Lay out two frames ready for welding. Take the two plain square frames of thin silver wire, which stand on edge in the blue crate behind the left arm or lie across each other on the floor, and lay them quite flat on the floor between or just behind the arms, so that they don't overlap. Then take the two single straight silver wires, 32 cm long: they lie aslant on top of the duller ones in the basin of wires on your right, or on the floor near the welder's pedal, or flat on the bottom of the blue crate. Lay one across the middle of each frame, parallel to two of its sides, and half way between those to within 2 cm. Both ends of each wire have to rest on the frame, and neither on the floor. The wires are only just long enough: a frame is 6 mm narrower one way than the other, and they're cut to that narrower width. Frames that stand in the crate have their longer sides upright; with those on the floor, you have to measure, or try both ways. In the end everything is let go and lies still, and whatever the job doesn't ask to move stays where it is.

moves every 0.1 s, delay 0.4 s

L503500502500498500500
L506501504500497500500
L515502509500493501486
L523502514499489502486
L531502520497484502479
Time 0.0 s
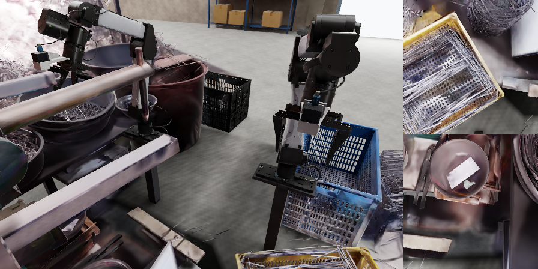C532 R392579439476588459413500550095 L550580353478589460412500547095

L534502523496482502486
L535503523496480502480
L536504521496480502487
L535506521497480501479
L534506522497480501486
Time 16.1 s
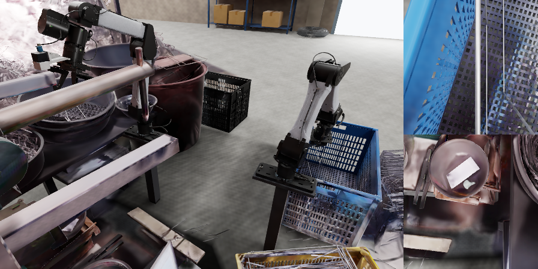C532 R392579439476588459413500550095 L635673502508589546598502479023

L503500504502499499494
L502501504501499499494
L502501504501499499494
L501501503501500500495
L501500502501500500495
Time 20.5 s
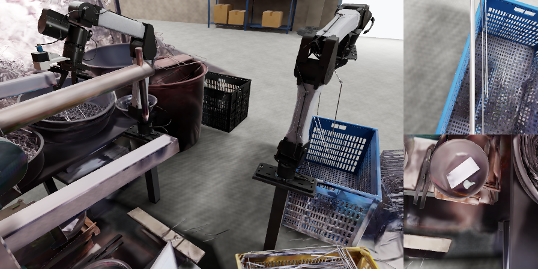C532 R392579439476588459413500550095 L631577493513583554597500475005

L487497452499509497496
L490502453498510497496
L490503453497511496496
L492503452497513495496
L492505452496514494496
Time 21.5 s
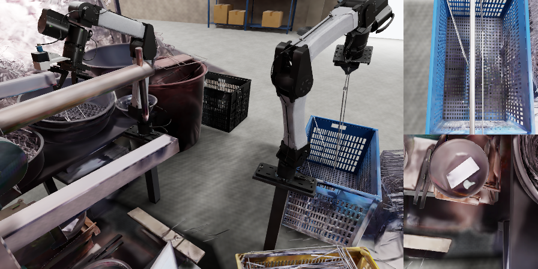C532 R392579439476588459413500550095 L626571459535580548585494448005

L493510453493517494496
L491510454493517495496
L489510454492519495496
L488509454492519496496
L487511455491519497496
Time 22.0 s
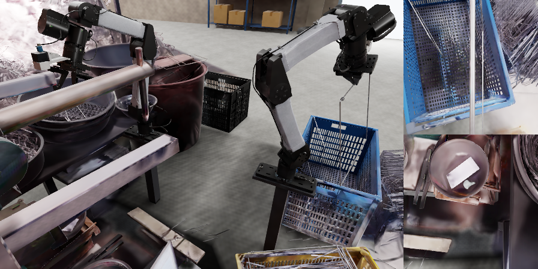C532 R392579439476588459413500550095 L625574441550580534570486430005

L486511455491520497496
L483513457491520498496
L481512458491521499496
L479511460491521499496
L477512462492521500496
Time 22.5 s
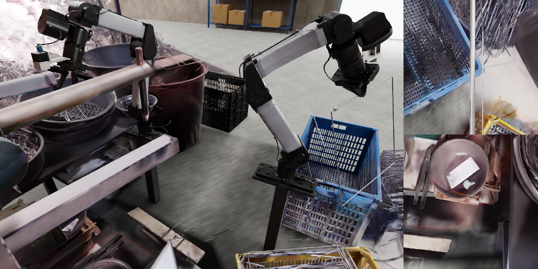C532 R392579439476588459413500550095 L620577423560579512546478414005

L474514464493522501496
L473514467494522501496
L472514472494521501496
L471514475495521501496
L471514478496521502496
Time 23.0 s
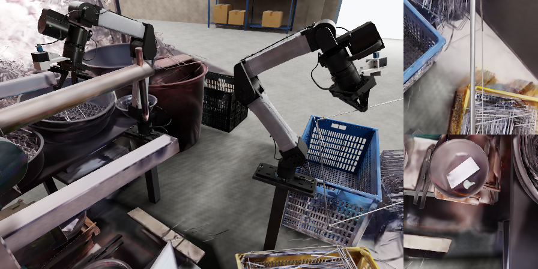C532 R392579439476588459413500550095 L612582405559579483511471405005

L470514479496521502496
L469514481496520503496
L467514482496521504496
L467513485496520504496
L466513486497519504496
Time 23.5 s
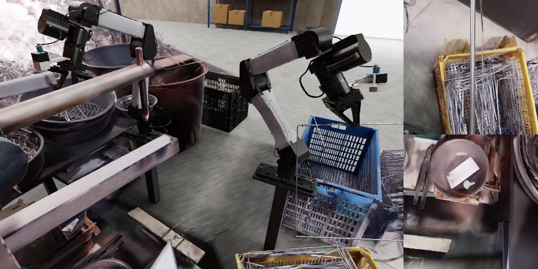C532 R392579439476588459413500550095 L601587394548580463481468407004

L467511488497518504496
L471509492498514504496
L479508496498509504496
L489506499498503502496
L491507500499502502496
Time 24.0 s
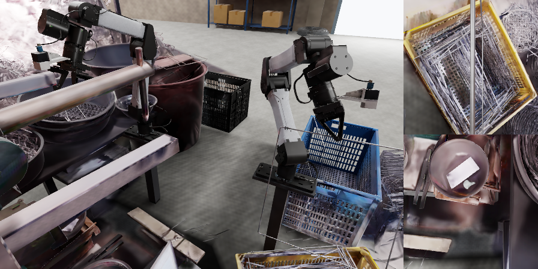C532 R392579439476588459413500550095 L584592385524581446448465423004

L492505499499503501496
L491506499499504501496
L492506500500504501496
L492506499500503501496
L494504499
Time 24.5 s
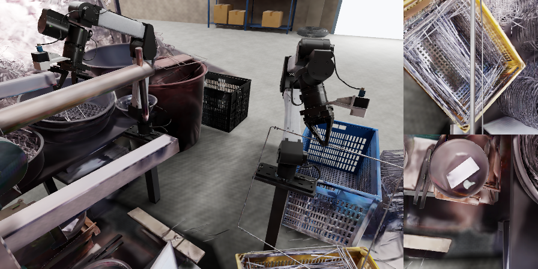C532 R392579439476588459413500550095 L578593384516581444441462429004

L494505499500502501496
L495506499500502501496
L496506500
L496505500
L498503500
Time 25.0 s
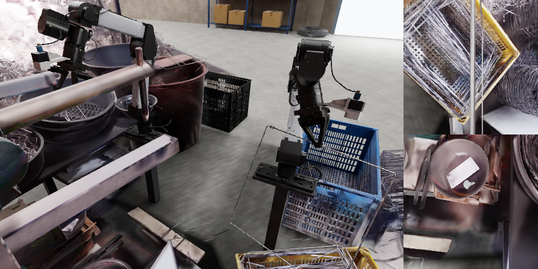C532 R392579439476588459413500550095 L574594383511581443436462433004

L501503500
L502503500
L501503500
L501502500
hold
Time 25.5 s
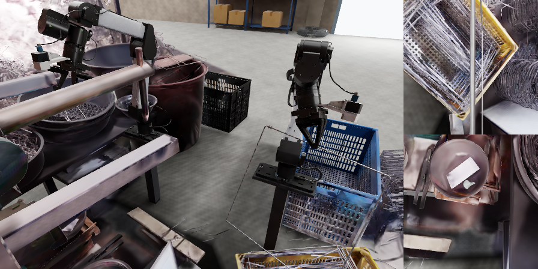C532 R392579439476588459413500550095 L572594383509582443435462434004

hold
hold
hold
hold
hold
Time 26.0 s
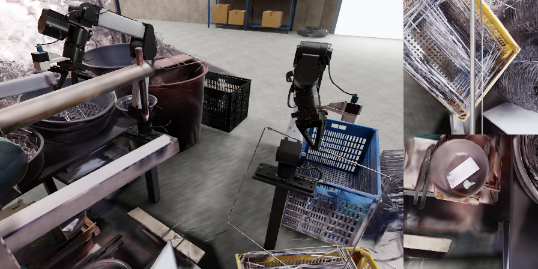C532 R392579439476588459413500550095 L573595383511582443436462433004

hold
L496501500500503500496
L493501499500505500496
L482503500501510500496
L474504501501514501496
L466507505503518501496
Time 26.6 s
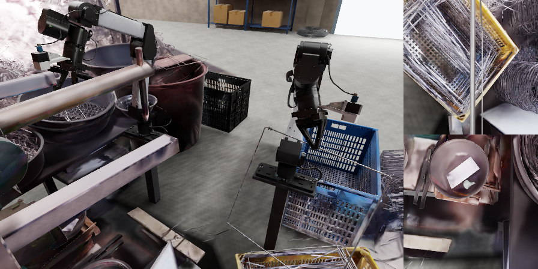C532 R392579439476588459413500550095 L573595383510581443436461434004

L464509509505517500496
L464511514507517499496
L466513519508517498496
L472514524509515498496
L474514527509515498496
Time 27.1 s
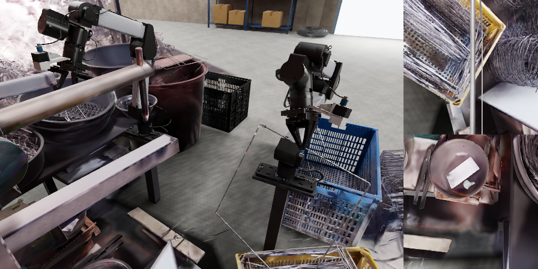C532 R392579439476588459413500550095 L561596384494581442423460451004

L476514529510515498496
L477515531511515498496
L477515534510516498496
L476516536510516498496
L474517536507516498496
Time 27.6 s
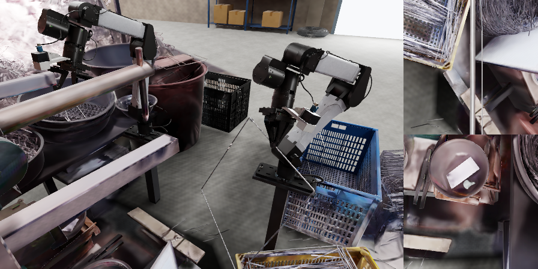C532 R392579439476588459413500550095 L546600393478585453412462473004

L474518535505515499496
L475517534503514499496
L476517532501513501496
L476518532499513501496
L477519530498512502496
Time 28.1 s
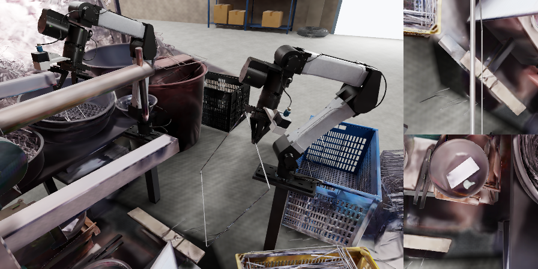C532 R392579439476588459413500550095 L535605407468589467407464494004

L479520531498512503496
L481521531498512505496
L483521532498513506496
L484522532498513507496
L485523533499513507496
